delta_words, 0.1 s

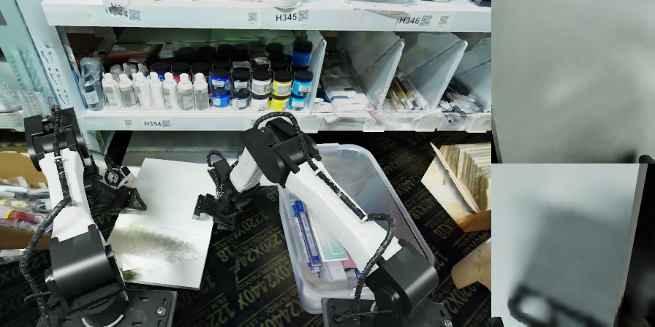R -92 802 598, -48 86 13, 87 50 -7, 83. L -328 803 637, 55 82 18, 84 -52 -16, 83. Camera 844, 2 68 73, 100 -3 0

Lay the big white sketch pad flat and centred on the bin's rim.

R down 3 away 3 tipaway 1 ccw 1 tipright 1 close 1 L left 13 down 4 near 14 tipnear 2 tipleft 2 close 1
